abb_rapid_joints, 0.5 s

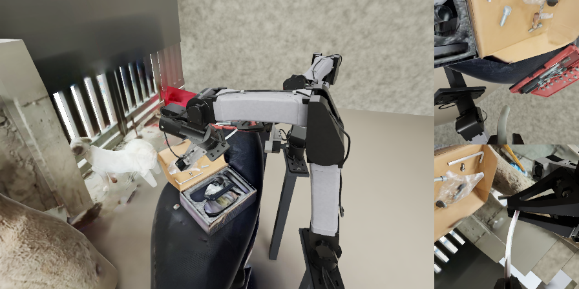R joints 60 49 39 -13 44 -111, 234 -42 253, 92 24 -30, 8 66 75, 5. L joints -17 102 95 -73 48 -62, 309 11 216, -11 -73 -68, 70 -55 47, 13. Camera 235 607 625, 9 -82 -56, -99 -11 0
T_ROB_R: MoveAbsJ [60.3,49.0,38.6,-13.5,44.1,-111.1], vmax, fine, tool0;
T_ROB_R: g_MoveTo 5.2;
T_ROB_L: MoveAbsJ [-16.7,102.4,94.8,-73.3,47.6,-62.0], vmax, fine, tool0;
T_ROB_L: g_MoveTo 12.6;

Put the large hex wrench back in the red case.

T_ROB_R: MoveAbsJ [60.5,48.8,38.6,-13.8,44.5,-111.2], vmax, fine, tool0;
T_ROB_R: g_MoveTo 0.0;
T_ROB_L: MoveAbsJ [-16.4,102.9,96.3,-75.1,47.7,-60.9], vmax, fine, tool0;
T_ROB_L: g_MoveTo 34.4;
